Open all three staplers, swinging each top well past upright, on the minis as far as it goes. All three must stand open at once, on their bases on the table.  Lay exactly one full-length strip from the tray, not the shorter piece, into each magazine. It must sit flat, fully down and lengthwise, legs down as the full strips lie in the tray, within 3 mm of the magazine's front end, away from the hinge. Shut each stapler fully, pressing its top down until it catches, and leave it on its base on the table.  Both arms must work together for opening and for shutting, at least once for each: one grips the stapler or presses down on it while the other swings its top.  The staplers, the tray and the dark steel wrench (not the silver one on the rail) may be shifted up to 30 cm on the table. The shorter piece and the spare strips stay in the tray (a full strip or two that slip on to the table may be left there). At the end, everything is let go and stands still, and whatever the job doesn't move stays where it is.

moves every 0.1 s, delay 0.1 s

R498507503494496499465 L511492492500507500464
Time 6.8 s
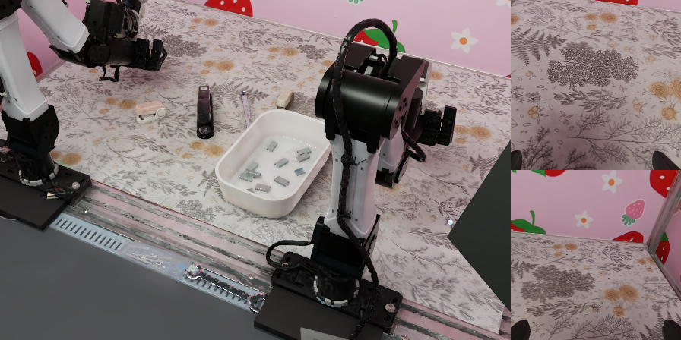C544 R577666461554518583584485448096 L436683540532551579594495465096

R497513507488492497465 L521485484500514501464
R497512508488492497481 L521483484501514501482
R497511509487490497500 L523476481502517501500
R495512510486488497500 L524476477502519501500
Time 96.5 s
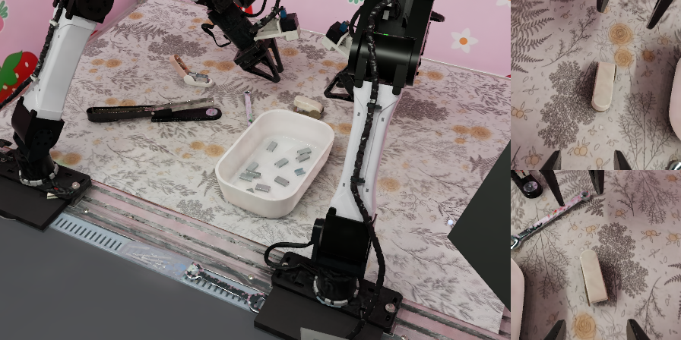C544 R538680493437566540556503583045 L514681507564574480476495403039

R474509513507486507500 L518507497497509476508
R481502510506489506500 L517507497498508480500
R485499507505492505500 L516512496498508484500
R488496505504494505500 L513519495498507488500
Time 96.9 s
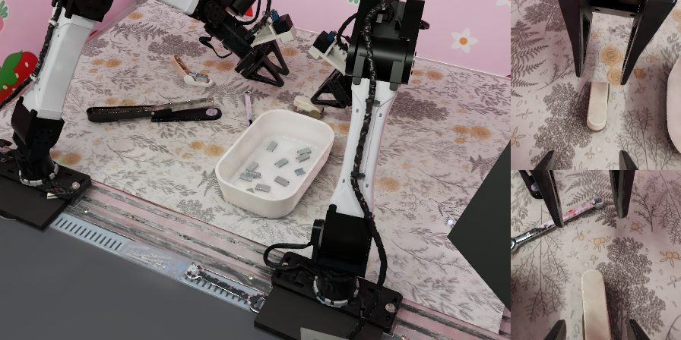C544 R532686497430562535546502589045 L517681505575560473469497405047

R488496504503495505500 L510524493497507490500
R488497504503495504500 L508525492497506492500
R489497504502495504500 L506522493498506494500
R491495504502496504500 L505519493499505494500
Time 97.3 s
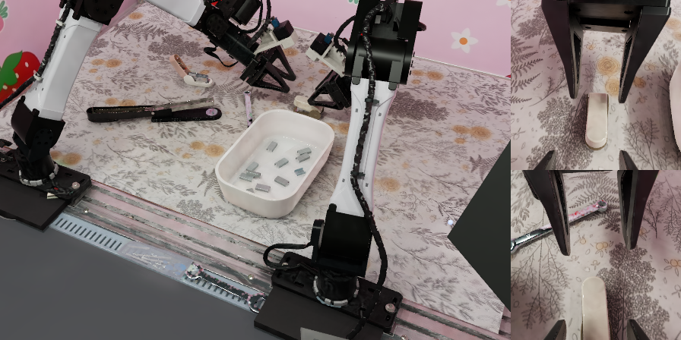C544 R530687497428561534543501590045 L520685504579553468464498407047

R493493503502497504500 L504518493499505495500
R494493501501498504500 L504519493499505495500
R494493500501498504500 L503521492498505496500
R494494500501498504500 L502521493498504497500
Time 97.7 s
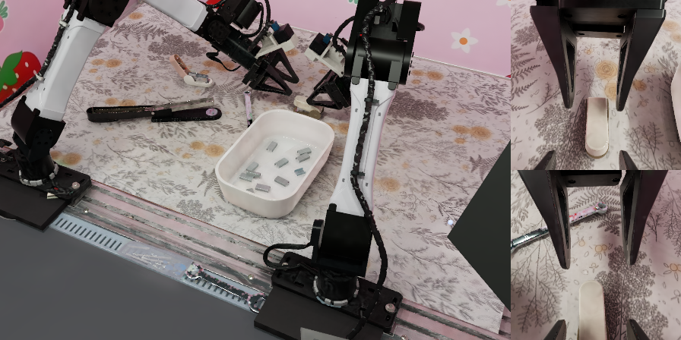C544 R529688498428560534542499591045 L522686504580549466461500408047

R495495500500498503500 L500518494498503498500
R496496500 L500515494499503498500
R497498499 L499514494499502499500
R498500498 L499515494
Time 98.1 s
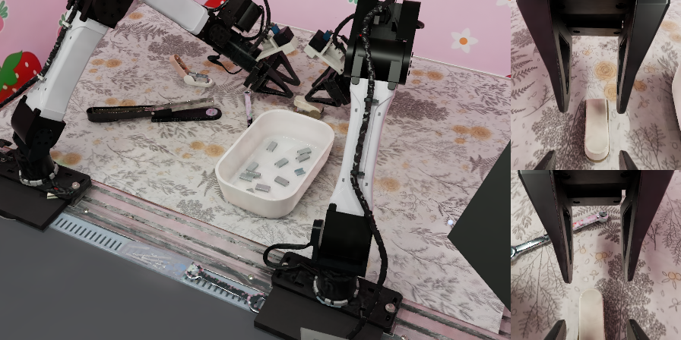C544 R528686499426558533540499592045 L522687504581548465460500408047

R500502499 L498516494
R500502499 L499514495
L499509497
L500503499
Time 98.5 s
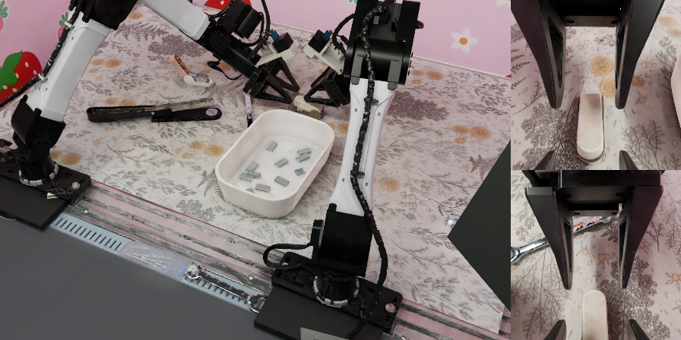C544 R528686498425558532540500592045 L522691502580548463459499409047

hold
hold
hold
hold
